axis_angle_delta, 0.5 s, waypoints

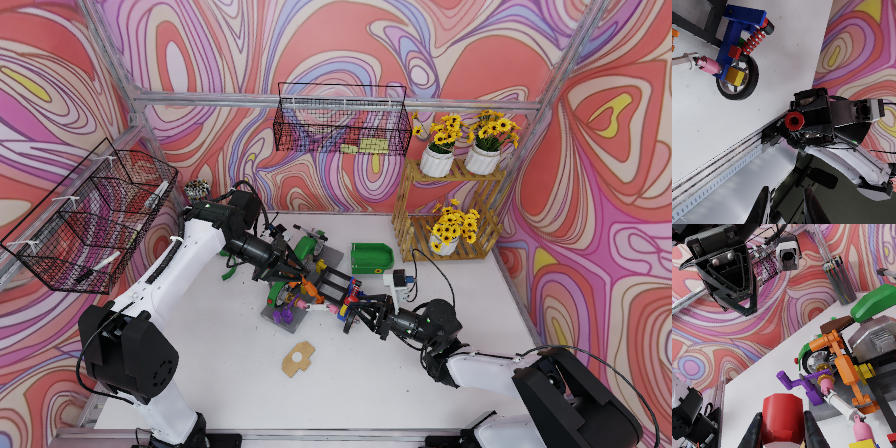R 259 -46 194, 38 93 3, 79 -31 -53, 23. L 295 84 260, -10 -82 -57, 14 -57 81, 19. Camera -90 15 818, 70 -1 -72, 0 -100 2

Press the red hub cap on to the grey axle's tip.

right position: -1.0 -3.5 -7.0; rotation: -0.88 0.35 0.31 9.2; gripper: 0.0
left position: 2.5 5.8 -4.0; rotation: 0.48 -0.85 -0.22 17.3; gripper: 1.7
